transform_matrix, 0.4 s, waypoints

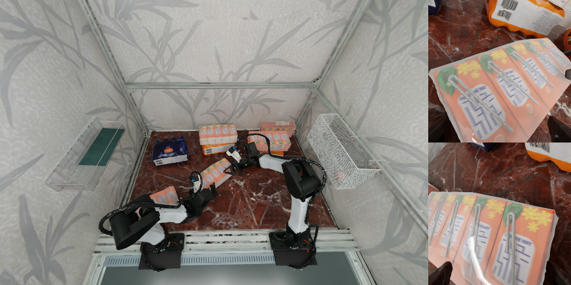R 372 -28 68, 11 78 -62, 77 -46 -45, 93. L 258 106 70, 85 -19 -49, 3 -92 40, 93. Camera -116 57 901, 64 0 -77, -1 -100 -1
right matrix: 0.633 0.766 0.112 0.372 0.422 -0.463 0.779 -0.028 0.649 -0.446 -0.617 0.068; gripper: 0.093
left matrix: 0.528 0.028 0.849 0.258 0.354 -0.916 -0.190 0.106 0.772 0.401 -0.493 0.070; gripper: 0.093

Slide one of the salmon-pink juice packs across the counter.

right matrix: 0.641 0.764 -0.070 0.315 0.474 -0.323 0.819 -0.061 0.604 -0.558 -0.569 0.077
left matrix: 0.491 0.074 0.868 0.233 0.503 -0.838 -0.213 0.035 0.712 0.541 -0.448 0.094
